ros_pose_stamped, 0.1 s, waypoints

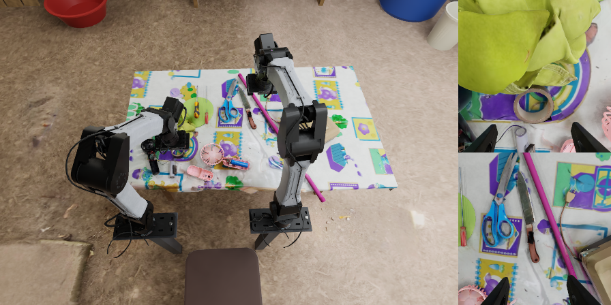R 431 -181 182, 36 3 -93, 5 -100 -1, 58. L 285 139 48, 17 -1 -99, -1 -100 1, 76. Camera -190 -35 885, 47 -3 -88, -5 -100 1
right_pose: {position: {x: 0.4314, y: -0.1809, z: 0.1821}, orientation: {x: -0.982, y: -0.025, z: -0.185, w: 0.011}}
right_gripper: {position: 0.0585}
left_pose: {position: {x: 0.2845, y: 0.1385, z: 0.0485}, orientation: {x: 0.996, y: -0.007, z: 0.086, w: 0.005}}
left_gripper: {position: 0.0763}

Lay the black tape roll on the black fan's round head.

right_pose: {position: {x: 0.3643, y: -0.2178, z: 0.2371}, orientation: {x: -0.980, y: -0.013, z: -0.198, w: 0.005}}
right_gripper: {position: 0.0751}
left_pose: {position: {x: 0.2809, y: 0.1395, z: 0.0428}, orientation: {x: 0.997, y: -0.003, z: 0.081, w: 0.000}}
left_gripper: {position: 0.0754}
